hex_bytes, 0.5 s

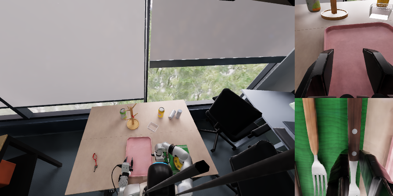R 112 992 263, 3 97 -24, -100 1 -9, 13. L -114 942 265, 12 17 98, 99 0 -12, 37. Camera 1007, 2 71 70, 100 -3 0

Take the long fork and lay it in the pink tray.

7F28C95E0761778909FFF83C9247BB6C47E49488F6
